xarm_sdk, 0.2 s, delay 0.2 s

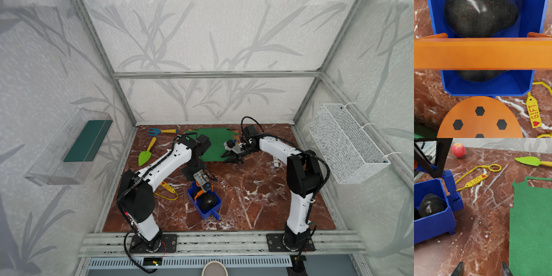R 347 -23 148, -16 89 -43, 98 18 0, 32. L 239 115 148, -6 -6 -100, -58 82 -1, 15. Camera -133 63 882, 65 0 -76, -1 -100 -1
right.set_servo_cartesian([347.0, -22.6, 148.4, 179.5, -64.5, 101.0])
right.set_gripper_position(293)
left.set_servo_cartesian([238.6, 115.0, 148.2, -179.2, -4.7, -144.7])
left.set_gripper_position(134)

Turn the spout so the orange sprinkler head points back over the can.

right.set_servo_cartesian([347.0, -22.5, 148.3, 179.3, -64.6, 101.2])
right.set_gripper_position(301)
left.set_servo_cartesian([236.9, 116.8, 145.3, -179.7, -5.0, -144.5])
left.set_gripper_position(0)
